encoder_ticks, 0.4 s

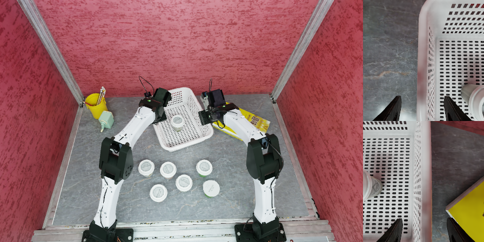R joints 18 121 102 -36 0 -1, 516 -129 118, 52 18 -84, 33 -94 0, 55. L joints -25 131 121 -59 -21 -41, 506 134 127, 46 18 -87, 33 -94 -2, 54. Camera -120 31 1001, 57 -3 -82, -4 -100 1
2258,3430,3206,1635,2043,2042,55,1761,3533,3429,1377,1807,1582,54

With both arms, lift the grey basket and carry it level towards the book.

2258,3396,3224,1609,2041,2043,55,1751,3504,3434,1345,1804,1574,54
